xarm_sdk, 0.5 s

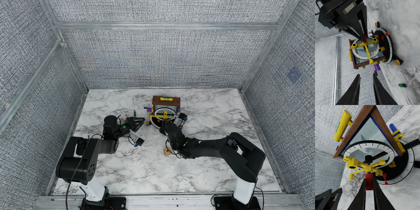R 382 12 117, 90 26 -36, -8 -71 -70, 15. L 376 138 140, 58 -80 -17, 4 24 -97, 29. Camera -119 60 885, 63 0 -78, -1 -100 0
right.set_servo_cartesian([381.6, 12.1, 116.9, -117.1, -38.1, -56.6])
right.set_gripper_position(130)
left.set_servo_cartesian([375.8, 137.8, 140.1, -100.2, 10.0, -145.7])
left.set_gripper_position(257)

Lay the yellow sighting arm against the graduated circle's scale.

right.set_servo_cartesian([385.8, 12.3, 117.3, -117.0, -38.1, -56.8])
right.set_gripper_position(0)
left.set_gripper_position(263)
